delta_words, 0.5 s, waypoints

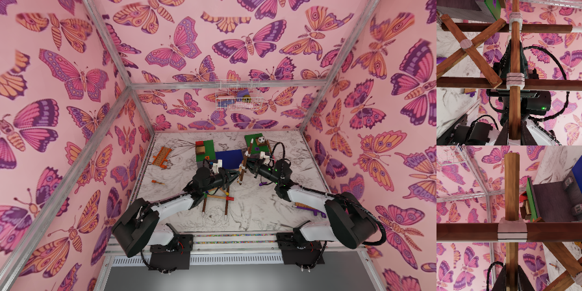R 131 670 452, -80 5 60, -3 99 -12, 11. L 84 659 371, 92 7 38, 2 -99 12, 11. Camera 886, -1 77 64, 100 1 0

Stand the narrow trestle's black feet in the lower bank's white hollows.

R right 6 near 4 tipaway 0 open 22 L down 2 tipaway 0 close 11
